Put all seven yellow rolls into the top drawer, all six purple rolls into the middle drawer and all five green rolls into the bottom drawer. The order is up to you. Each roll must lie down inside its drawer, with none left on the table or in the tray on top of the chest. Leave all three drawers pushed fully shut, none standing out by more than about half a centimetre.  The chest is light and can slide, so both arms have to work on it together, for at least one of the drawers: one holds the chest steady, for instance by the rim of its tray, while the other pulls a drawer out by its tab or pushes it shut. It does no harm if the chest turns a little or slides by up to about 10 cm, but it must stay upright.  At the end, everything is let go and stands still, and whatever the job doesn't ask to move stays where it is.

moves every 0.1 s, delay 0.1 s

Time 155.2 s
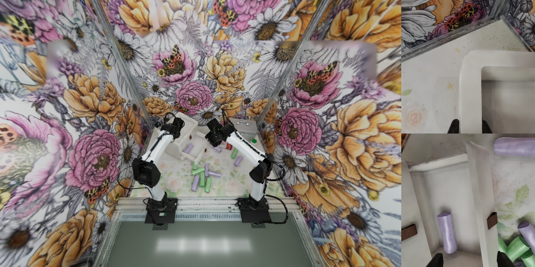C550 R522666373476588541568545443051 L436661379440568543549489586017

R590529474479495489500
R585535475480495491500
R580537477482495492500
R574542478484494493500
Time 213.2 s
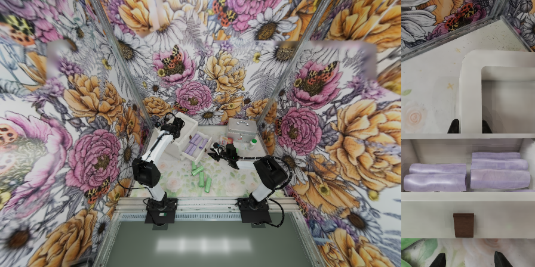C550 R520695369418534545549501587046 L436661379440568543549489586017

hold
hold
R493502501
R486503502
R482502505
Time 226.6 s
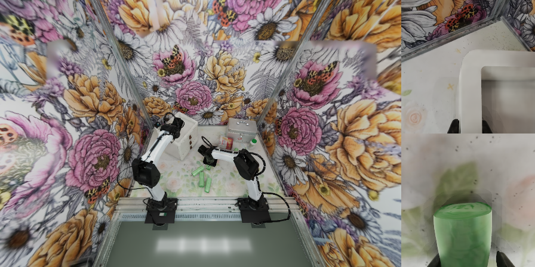C550 R523721356508598519595499468049 L435661379440568543549489586017

R474442486497514506500
R462440473494523509500
R448451458490531509500
R445468449485537508500
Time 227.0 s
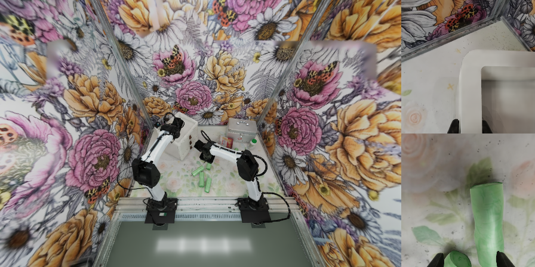C550 R513705355502598521590507456049 L435661379440568543549489586017

R452494448482537504500
R460509450482536501500
R475516461485529499500
R484517471488523500500
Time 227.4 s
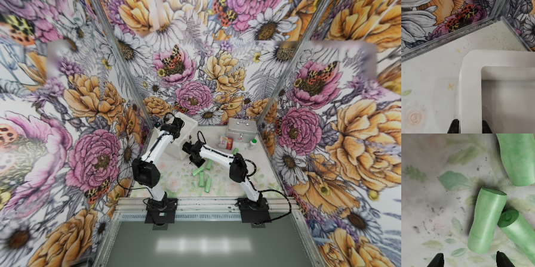C550 R495701343499600510571507430049 L435661379440568543549489586017

R494511481491515500500
R498504488494509500500
R499502491495504500500
R500502492496502499500
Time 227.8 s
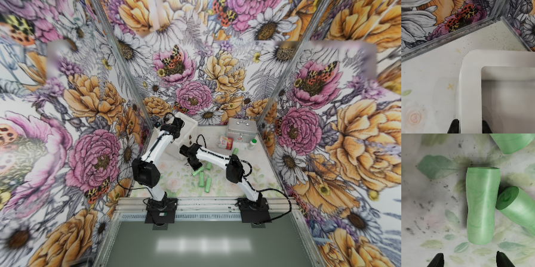C550 R492704339500600504559503420049 L435661379440568543549489586017

R500502492496501499500
R500502492496500499500
R500501493497500499500
R499499495
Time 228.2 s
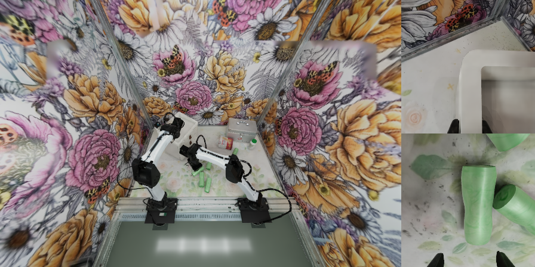C550 R493705338501600502558501419049 L435661379440568543549489586017

R499498497
R499498499
hold
hold
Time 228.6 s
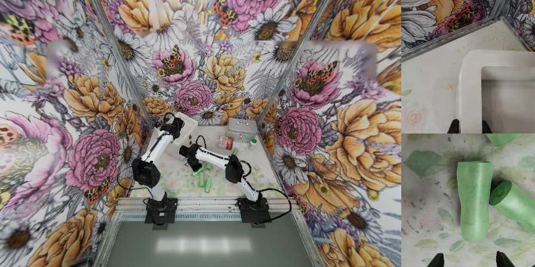C550 R492705337501600501558500419049 L435661379440568543549489586017

hold
hold
R507516502500497500500
R513531504500495500500
R515544505500495500500
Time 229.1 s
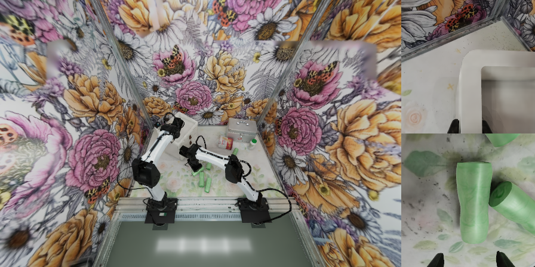C550 R494708337503600500559498419049 L435661379440568543549489586017

R507539509503495505500
R496524514505497509500
R498522512504498506500
R496514511504499506500
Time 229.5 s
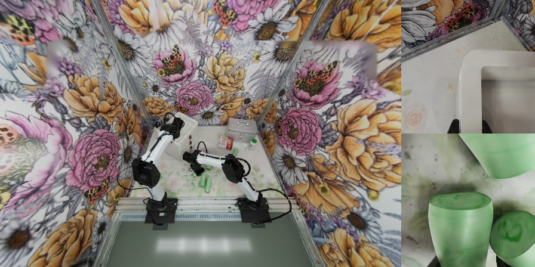C550 R498722335506600498562495422049 L435661379440568543549489586017

R496511510503499505500
R499508508502499503500
R500508507502499502500
R500508507
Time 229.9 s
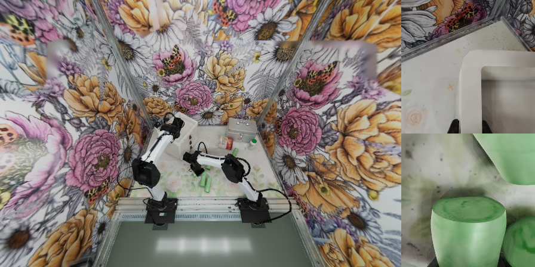C550 R497724336503600499562497422049 L435661379440568543549489586017

R500509507
R500508507502500502460
R500508507502500502460
R503505505501500501478
R504503504500500500484
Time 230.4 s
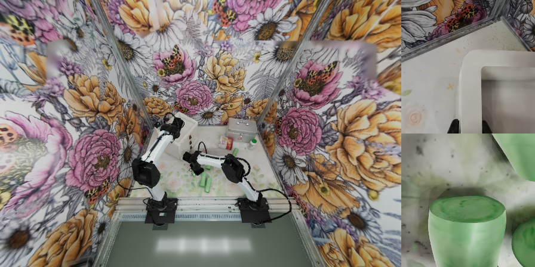C550 R496724337501600501562500422026 L435661379440568543549489586017

R504500504500500500484
R504497504500500500484
R504486504
R504474504
R501459500500496500490
R497447497501493501490
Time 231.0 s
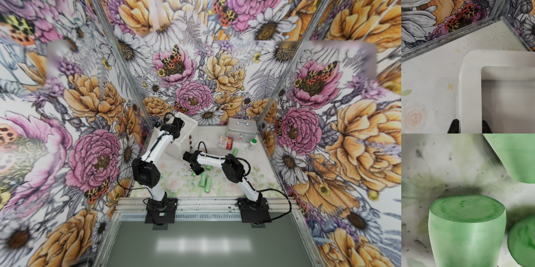C550 R496722337502600500563499422026 L435661379440568543549489586017

R490443483501486501490
R486444470500481501490
R482463459500478500490
R481484456500477499490
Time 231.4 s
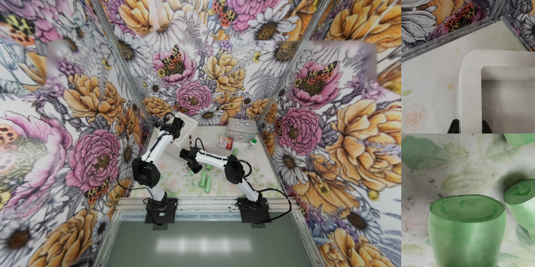C550 R491709334500600501571501430026 L435661379440568543549489586017

R488513466500479498490
R491532478500481499490
R495539491500487500490
R496539499501492501490
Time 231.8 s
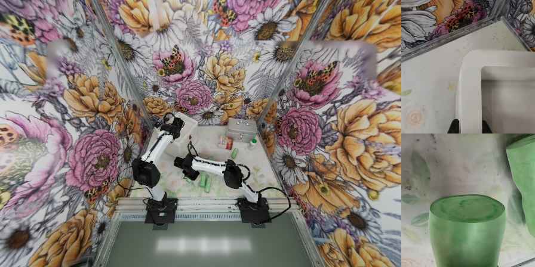C550 R487712322502600500584499446026 L435661379440568543549489586017

R493526502501495503490
R491517503502497504490
R492509502502498504490
R495505501501498503490
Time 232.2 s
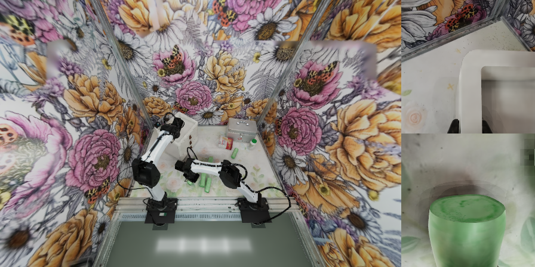C550 R487722322502600500586498449026 L435661379440568543549489586017

R497502500
R497500500
hold
hold
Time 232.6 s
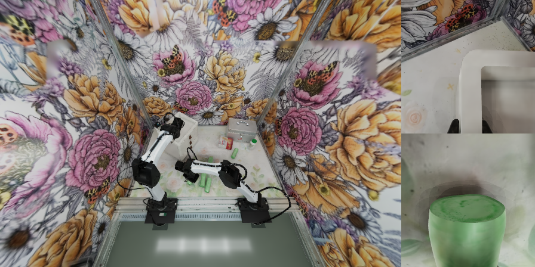C550 R486723322501600501586500450026 L435661379440568543549489586017

hold
hold
hold
hold
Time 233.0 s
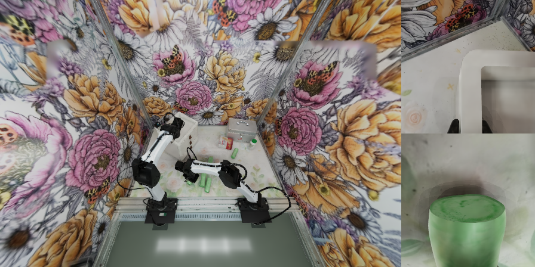C550 R486723322500600501587500451026 L435661379440568543549489586017

hold
R500498499500500500525
R500498500500500500525
R500497500500500500518
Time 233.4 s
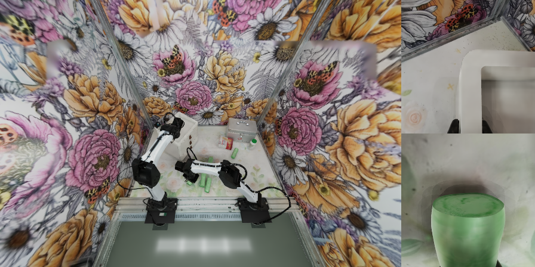C550 R486723322500600501587500451041 L435661379440568543549489586017

R500497500
R500485500
R500473500
R502461506502495503492
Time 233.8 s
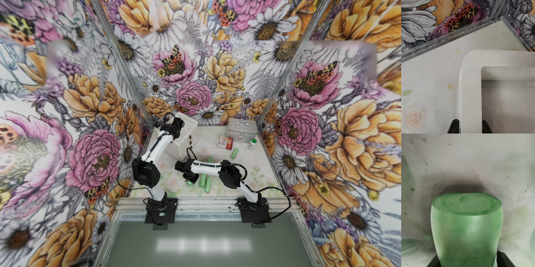C550 R486722322501600501587500451050 L435661379440568543549489586017

R504452512505490507492
R514449532511477515495
R521447551518466522500
R521456570526458526500
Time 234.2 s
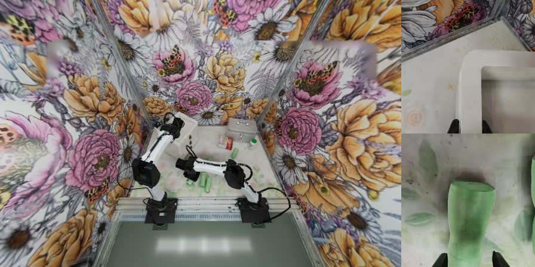C550 R489713324494600503593507464042 L435661379440568543549489586017

R510465581533453529500
R498476579539450528500
R491482575543449526500
R484483573547452525500
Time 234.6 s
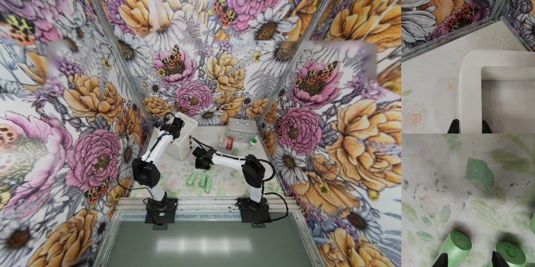C550 R500708344469593518595530506042 L435661379440568543549489586017

R481479574550455525500
R476478574553459524500
R473478573554463523500
R468488569554467519500
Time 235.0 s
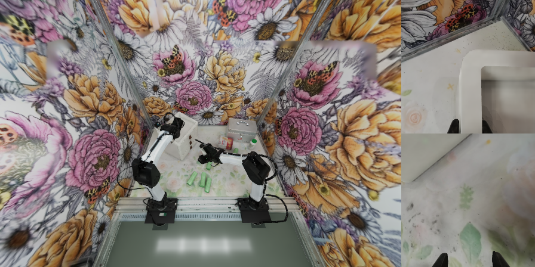C550 R501711363443576532577534554042 L435661379440568543549489586017

R468497563552471516500
R467495550546478514500
R468487541540483514500
R473472530530489513500
